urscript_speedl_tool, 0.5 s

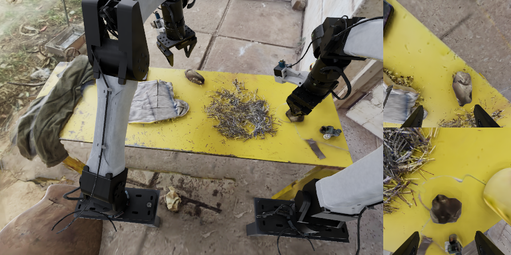R 313 473 352, 13 99 11, 75 -17 64, 71. L -55 451 541, 3 100 2, 82 -3 57, 64. Camera 542, -3 86 51, 100 3 0

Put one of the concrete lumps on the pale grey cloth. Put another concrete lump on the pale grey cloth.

speedl(in_tool([0.000, 0.000, 0.000, 0.00, 0.00, 0.00]), a=5) # right
rq_move(61) # right
speedl(in_tool([-0.051, 0.056, 0.051, 0.00, 0.00, -0.07]), a=5) # left
rq_move(82) # left
